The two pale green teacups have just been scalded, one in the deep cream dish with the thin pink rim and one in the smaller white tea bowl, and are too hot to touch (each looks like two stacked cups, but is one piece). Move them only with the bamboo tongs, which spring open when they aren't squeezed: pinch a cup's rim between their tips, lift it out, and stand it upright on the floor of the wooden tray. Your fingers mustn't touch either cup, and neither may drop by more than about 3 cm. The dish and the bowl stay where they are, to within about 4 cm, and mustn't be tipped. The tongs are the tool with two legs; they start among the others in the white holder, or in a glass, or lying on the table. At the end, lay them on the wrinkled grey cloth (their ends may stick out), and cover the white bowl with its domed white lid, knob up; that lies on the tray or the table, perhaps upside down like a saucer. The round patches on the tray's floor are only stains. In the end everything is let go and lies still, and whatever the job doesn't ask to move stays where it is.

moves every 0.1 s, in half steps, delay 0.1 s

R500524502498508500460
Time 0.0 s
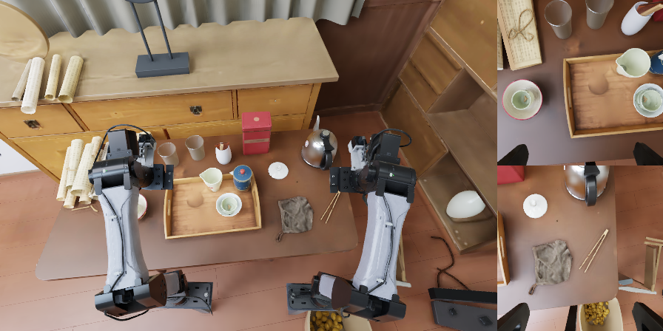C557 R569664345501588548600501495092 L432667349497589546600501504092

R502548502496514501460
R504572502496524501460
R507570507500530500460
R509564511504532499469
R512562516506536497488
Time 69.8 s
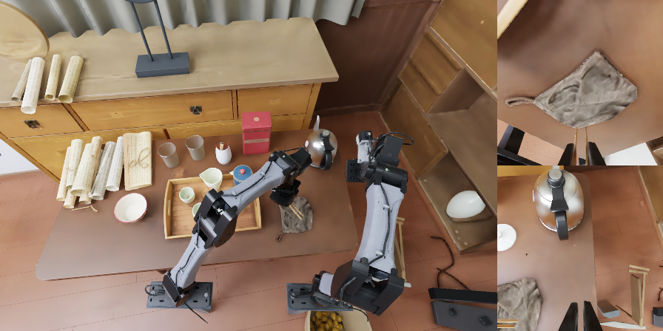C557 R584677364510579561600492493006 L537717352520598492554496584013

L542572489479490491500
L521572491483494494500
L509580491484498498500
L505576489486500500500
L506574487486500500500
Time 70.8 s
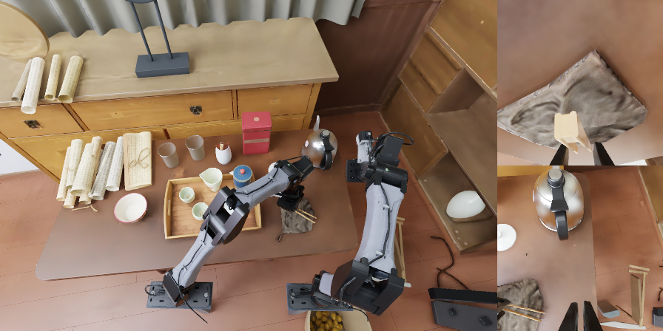C557 R584677364510579561600492493006 L544731353526596489549496587029

L495534479483500504500
L495534479483500504500
L495534479483500504500
L495534479483500504500
L495534479483500506500
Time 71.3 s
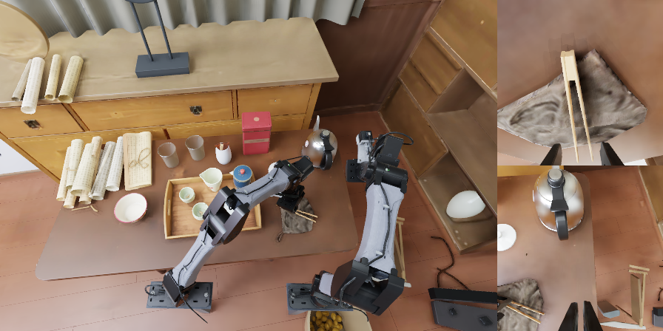C557 R584677364510579561600492493006 L544731353526596489549496587035

L492532481485500506500
L492520485489500505500
L493506489494500503500
L493502489494500503500
L493502489494500503500
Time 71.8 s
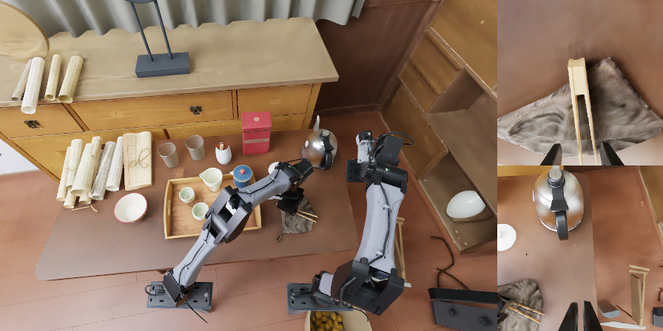C557 R584677364510579561600492493006 L544735352525596485549500587035

L493502489494500503500
L493502489494500503500
L493502489494500503500
L493502491494500503500
L493502493
L495502495
L496502498
hold
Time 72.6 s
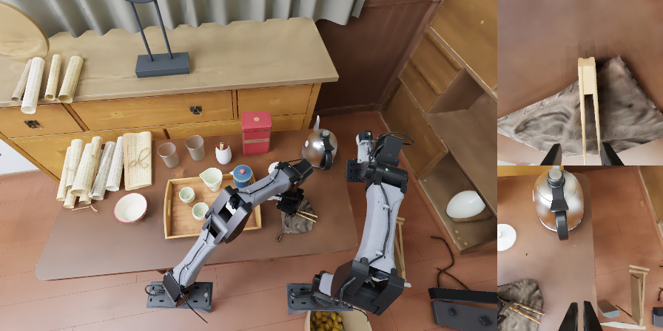C557 R584677364510579561600492493006 L543735351525595483549503587035

hold
hold
hold
hold
L498476500
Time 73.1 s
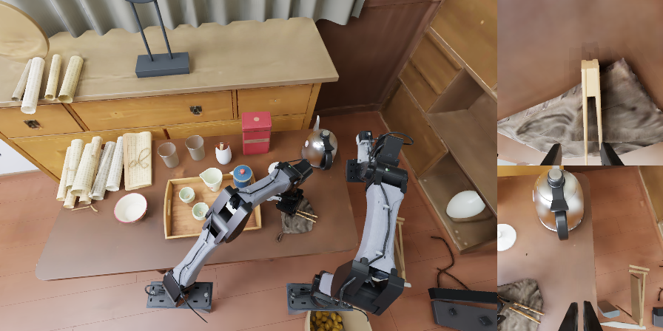C557 R584677364510579561600492493006 L543735351524595482549504587035

L494452497
L481428494504500500500
L467414490506500503500
L457400489508502503500
L443388491512504501500
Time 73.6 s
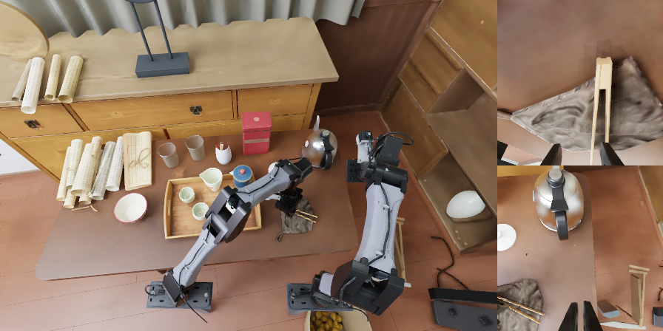C557 R584677364510579561600492493006 L540732349521596479548508587035

L428386493518506504500
L416394492519508506500
L429426491517508508500
R489508507500500502532 L425440489515508510500
R478518515498498502532 L421444488517510512500
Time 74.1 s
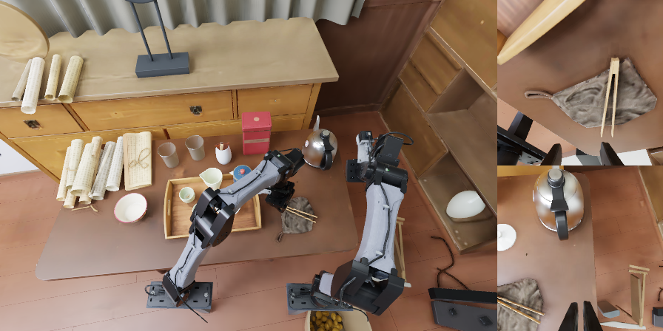C557 R584677364510579561600492493013 L530716348519597483548506587035

R469526522498498502518 L409436487516510514500
R475526521 L426436493517510510500
R470538531496500503500 L422436494519510510500
R463544542496500503500 L414442491519510512500
R447554552496498503500 L401444490518512516500
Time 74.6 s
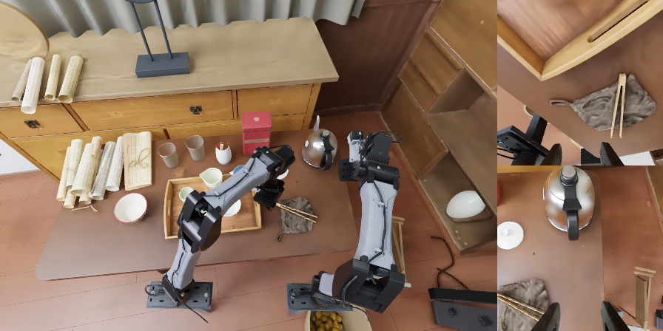C557 R578680366507580560600493497038 L519709346513598486550506586035

R461544540 L418448494517510512500
R463542540498502502500 L418450496519510512500
R460540543500502502500 L412456493516512514500
R447550552498500504500 L398456492516512516500
R458546543 L414458495517510512500
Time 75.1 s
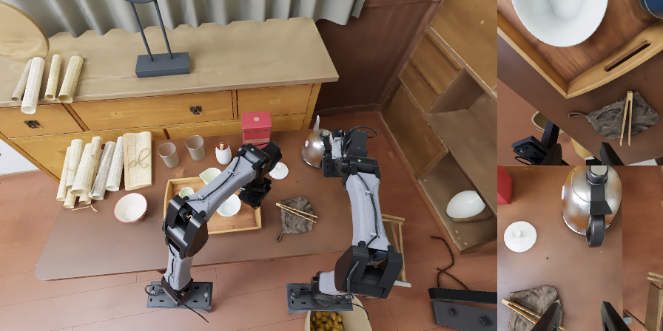C557 R568688374503582557600495503038 L505703346507599490552505585035

R461546542498502504500 L412460497519512512500
R458544543498502502500 L408464497518514514500
R445552552498500502500 L396466497518514516500
R456544543 L412468497516512514500
R458538545500502502500 L411470499516512516500
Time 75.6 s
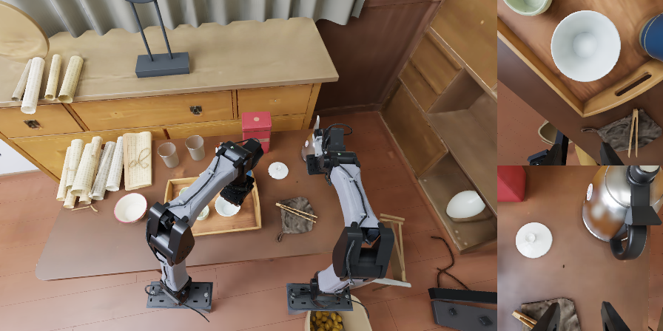C557 R557697381499585553600497507038 L491699346501600495553504585035

R458532549502502502500 L409474499516514516500
R445538558501500504500 L395476499518514518500
R453526551 L411476499516512516500
R455522553504500502500 L413474499518514516500
R453520557506500503500 L411476501518514516500
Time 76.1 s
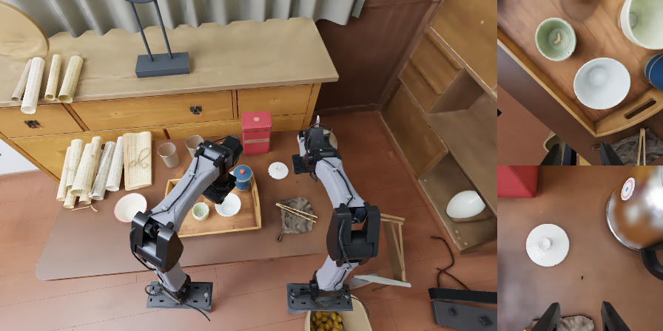C557 R547707387496587549599499510038 L476696347495600499555504584035

R442528565504498502500 L397478501518514518500
R453526553 L415476504518512516500
R458528547502500502500 L417474506520514517500
R460528547504502502500 L414476508520516519500
R453534553503500504500 L400476508520516521500
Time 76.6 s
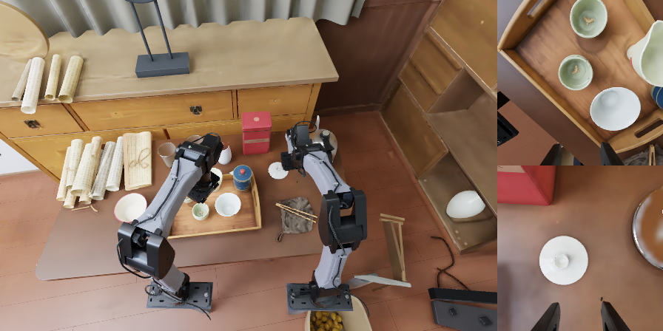C557 R538714394493588547599501514038 L462695347490599502557504582035

R460528543 L420476510520514517500
R474530531 L422476513522516517500
R485530526 L418478514522516519500
R487536527506504503500 L403476516524516521500
R488538519 L421476517524514519500
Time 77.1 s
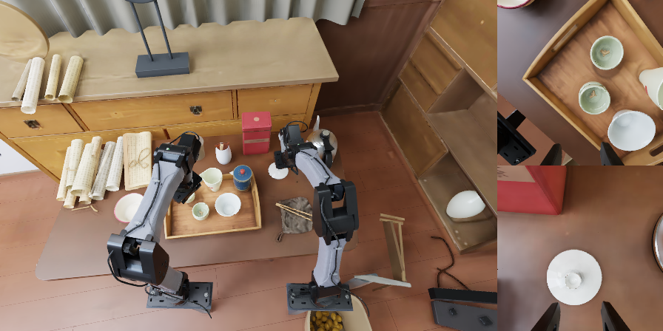C557 R533719399491588547599502515038 L446693347485599505558505581035

R489546509 L427474517524516519500
R492546503 L433476518522516519500
R494548501 L431476518522514519500
R496548501 L434476516522512519500
R496544501 L446476515522512519500
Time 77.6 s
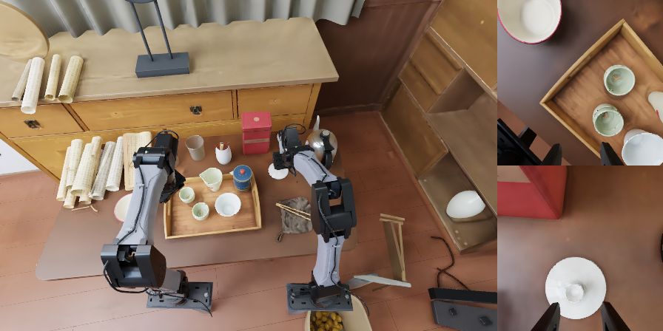C557 R532724401491587549599502515038 L434692348481598509561505579035

R496536500 L462478513520510517500
R496528500 L466478514518510516500
R496526500 L466478514518508516500
R496524498 L464478512518506516500
R496524498 L464478512518506516500
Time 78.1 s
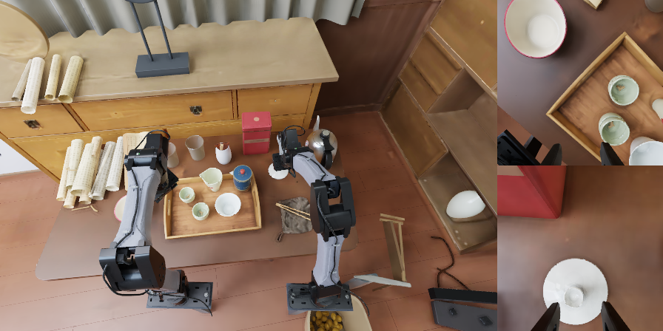C557 R532726401491587549599502515038 L429691349479597511563505578035

R496526498 L466478512518506516500
R497526496 L464478512518506516500
R497526496 L469478510518506516500
R497526496 L474478511518506514500
R497526496 L481478510518504514500
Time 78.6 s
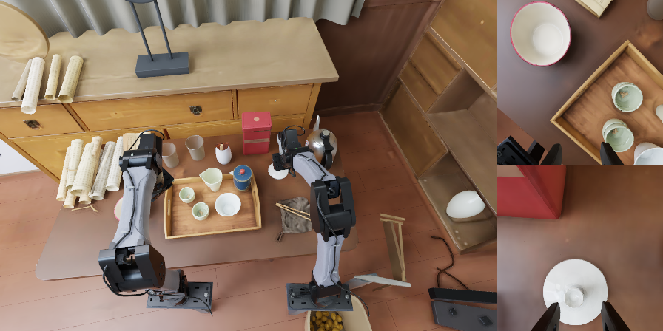C557 R532726401491586549599502515038 L425691349478597512564505577035

R497526496 L483478510518504514500
R499522496 L483478508518504514500
R500514498 L485478508516504514500
R502504500 L485478508516502514500
L485478508516502514500
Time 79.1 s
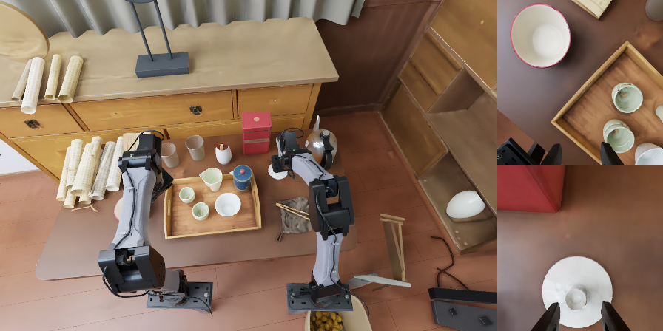C557 R532729400491587548599503514038 L425691349477597513564505576035

L485478510517502512500
L485478508517502512500
L485478508517502512500
L485478510517502512500
L485478508517502512500
L485478508517502512500
L485478508517502512500
L485478510517502512500
L485478510517502512500
L485482508515502512500
L487486508513502512500
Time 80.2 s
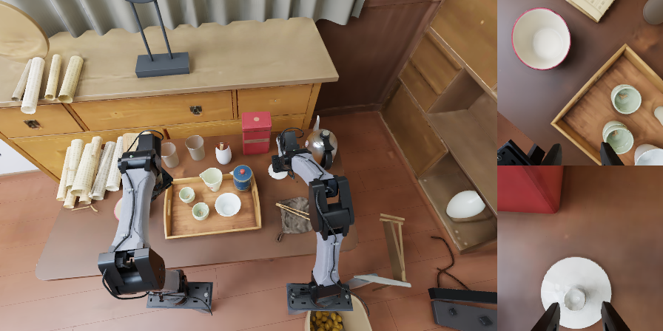C557 R532729401492587548599502514038 L425690349476596515564504577035

L487488508511502509500
L489486509511502509500
L489486509513502510500
L489486509513502510500
L489486509511502509500
L489486507511502509500
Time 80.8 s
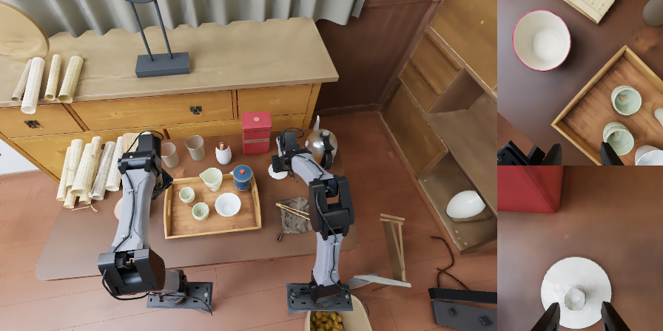C557 R532729401492587548599502514038 L424690350476596515564504576035

L489486507511502509500
R494502499 L489486507511502509500
R488504499 L489486507511502509500
R486504498 L489486507511502509500
R490504499 L491486507511502507500
R496504500 L493492507507502505500
L497496506
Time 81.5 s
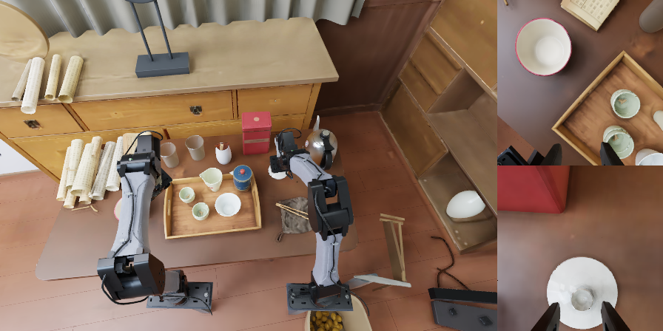C557 R530729400491587548599502514038 L423689350473594519565503576035

L497502506
L498502504
L500502504
hold
hold
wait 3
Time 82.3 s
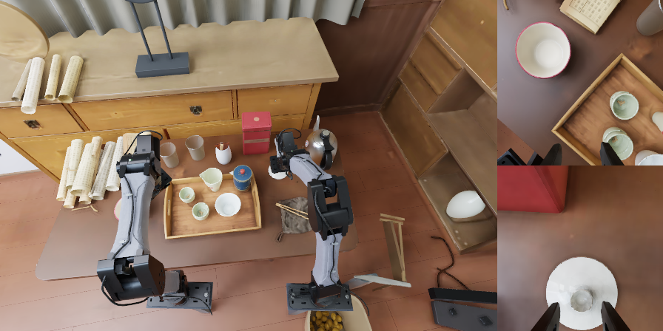C557 R530729400492587548599502514038 L423688350473594520565503576035

hold
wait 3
R500504498
R500510496
R500510496
R500512498
